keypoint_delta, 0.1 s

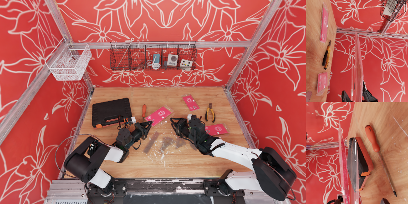R 109 715 441, -60 35 72, 22 94 -26, 40. L -21 717 435, 72 1 70, -6 -100 7, 9. Camera 875, -1 77 64, 100 1 0

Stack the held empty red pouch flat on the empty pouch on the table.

R496502505501504499499495502 L500500500500505500500496500
